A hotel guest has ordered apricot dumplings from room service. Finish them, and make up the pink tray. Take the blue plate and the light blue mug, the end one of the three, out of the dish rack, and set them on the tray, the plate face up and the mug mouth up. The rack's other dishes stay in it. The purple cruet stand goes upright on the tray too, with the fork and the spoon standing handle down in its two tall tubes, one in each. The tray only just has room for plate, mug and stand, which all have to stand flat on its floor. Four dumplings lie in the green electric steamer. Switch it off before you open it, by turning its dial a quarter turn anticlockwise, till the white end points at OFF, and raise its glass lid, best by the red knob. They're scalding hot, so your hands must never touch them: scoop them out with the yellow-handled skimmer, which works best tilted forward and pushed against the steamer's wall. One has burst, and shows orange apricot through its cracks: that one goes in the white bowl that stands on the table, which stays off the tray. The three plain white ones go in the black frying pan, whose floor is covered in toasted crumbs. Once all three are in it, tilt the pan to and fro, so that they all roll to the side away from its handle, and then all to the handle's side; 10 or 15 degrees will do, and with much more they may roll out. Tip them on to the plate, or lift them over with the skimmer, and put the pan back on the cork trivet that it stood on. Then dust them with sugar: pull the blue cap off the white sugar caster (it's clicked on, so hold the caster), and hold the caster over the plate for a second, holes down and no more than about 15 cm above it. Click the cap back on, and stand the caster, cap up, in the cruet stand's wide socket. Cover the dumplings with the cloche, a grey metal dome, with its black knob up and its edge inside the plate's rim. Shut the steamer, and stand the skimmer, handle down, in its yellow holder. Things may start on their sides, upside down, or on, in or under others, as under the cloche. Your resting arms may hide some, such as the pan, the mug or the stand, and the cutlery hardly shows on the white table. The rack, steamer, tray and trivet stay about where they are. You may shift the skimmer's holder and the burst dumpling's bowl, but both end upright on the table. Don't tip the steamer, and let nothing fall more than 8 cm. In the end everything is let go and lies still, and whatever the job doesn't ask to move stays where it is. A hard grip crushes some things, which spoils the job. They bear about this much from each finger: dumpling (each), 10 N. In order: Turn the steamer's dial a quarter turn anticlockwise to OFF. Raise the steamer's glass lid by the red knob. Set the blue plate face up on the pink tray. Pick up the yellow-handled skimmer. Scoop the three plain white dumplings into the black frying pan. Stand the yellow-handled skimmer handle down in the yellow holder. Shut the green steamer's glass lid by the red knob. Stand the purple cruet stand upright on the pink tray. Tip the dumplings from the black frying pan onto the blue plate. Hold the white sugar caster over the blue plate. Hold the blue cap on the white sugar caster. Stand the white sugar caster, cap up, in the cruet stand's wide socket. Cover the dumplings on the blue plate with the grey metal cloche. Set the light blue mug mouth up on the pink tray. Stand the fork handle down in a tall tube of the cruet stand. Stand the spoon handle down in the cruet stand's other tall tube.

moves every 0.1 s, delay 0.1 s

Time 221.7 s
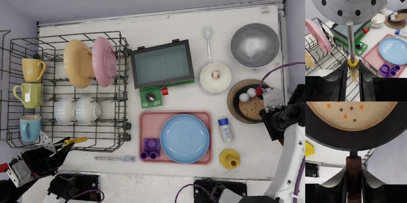C578 R568700234501600497595500532019 L410641232570514570571501429016

R499505507521497506490
R498505507521497506490
R498504508521497506490
R498504507520497505490
